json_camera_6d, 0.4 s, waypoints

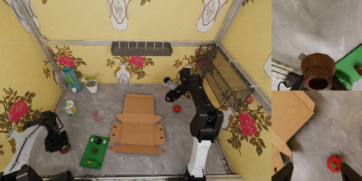R 235 42 874, -31 40 86, 73 -47 49, 75. L -396 307 705, 0 68 73, 86 -37 35, 39. Camera 845, 1 -66 -75
{"right": {"position": [0.235, 0.042, 0.874], "rotation": [-0.603, -0.784, 0.149, 0.733, -0.471, 0.490], "gripper": 0.075}, "left": {"position": [-0.396, 0.307, 0.705], "rotation": [-0.508, -0.628, 0.589, 0.861, -0.371, 0.347], "gripper": 0.039}}

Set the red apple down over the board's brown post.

{"right": {"position": [0.326, 0.107, 0.935], "rotation": [-0.501, -0.804, 0.320, 0.801, -0.290, 0.524], "gripper": 0.076}, "left": {"position": [-0.323, 0.266, 0.710], "rotation": [-0.195, -0.738, 0.646, 0.981, -0.140, 0.136], "gripper": 0.029}}
